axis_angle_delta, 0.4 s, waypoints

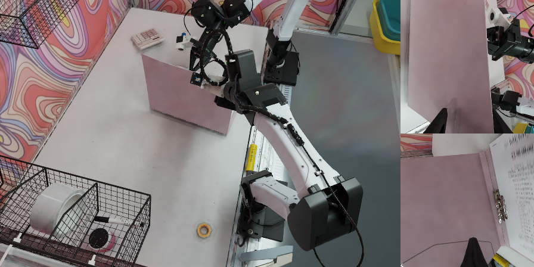R 289 -53 152, 32 77 -55, -33 -46 -83, 0. L 161 53 226, 39 -66 -65, -12 -73 67, 49. Camera 101 560 810, 13 -49 -86, -97 -25 0

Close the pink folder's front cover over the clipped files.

right position: 0.1 -1.3 3.2; rotation: 0.53 -0.76 0.38 10.9
left position: -1.7 -1.3 1.6; rotation: 0.98 0.05 0.17 3.3; gripper: 5.0
